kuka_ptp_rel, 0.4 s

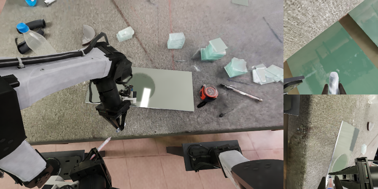R joints 100 115 94 -64 45 -6, 43 114 153, 68 20 -71, 69 16 71, 10. L joints -42 115 79 -85 38 0, 122 51 99, -70 -18 -69, -30 -80 52, 12. Camera 57 -6 571, 35 -5 -93, -6 -100 3

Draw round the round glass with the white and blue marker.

R: PTP_REL {A1 -0.04, A2 -0.40, A3 -0.48, A4 0.67, A5 -0.03, A6 -0.23}
R: GRIP(0.0)
L: PTP_REL {A1 0.08, A2 0.27, A3 0.17, A4 -2.77, A5 0.08, A6 0.24}
L: GRIP(0.0)
